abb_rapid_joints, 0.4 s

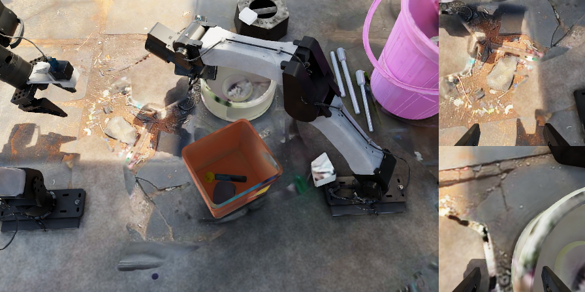R joints 58 142 128 -63 33 66, 356 1 73, 57 -13 -81, -21 -98 0, 61. L joints -3 77 67 -83 30 97, 194 303 173, -9 -50 -86, -99 17 0, 63. Camera -200 -17 781, 40 -3 -92, -5 -100 1
T_ROB_R: MoveAbsJ [58.3,141.9,127.9,-62.9,33.4,66.3], vmax, fine, tool0;
T_ROB_R: g_MoveTo 61.3;
T_ROB_L: MoveAbsJ [-3.4,77.4,66.7,-83.2,30.5,97.5], vmax, fine, tool0;
T_ROB_L: g_MoveTo 62.6;

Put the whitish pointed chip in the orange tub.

T_ROB_R: MoveAbsJ [60.4,131.8,126.6,-77.1,27.5,66.5], vmax, fine, tool0;
T_ROB_R: g_MoveTo 61.5;
T_ROB_L: g_MoveTo 61.9;
